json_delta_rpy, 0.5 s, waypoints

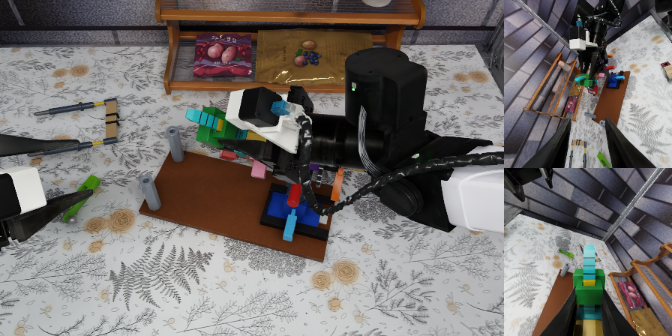R 303 18 214, 35 90 -25, 86 -21 46, 30. L 207 177 262, 51 -81 -29, -69 -19 -69, 50. Camera -30 4 590, 59 -2 -81, -2 -100 1

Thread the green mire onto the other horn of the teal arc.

{"right": {"position": {"x": -0.6, "y": -0.2, "z": -0.3}, "rotation": {"roll": 0.0, "pitch": -0.3, "yaw": 0.0}, "grip": 0.52}, "left": {"position": {"x": 4.3, "y": -31.2, "z": -18.7}, "rotation": {"roll": 0.6, "pitch": 14.9, "yaw": -1.7}, "grip": 0.60}}
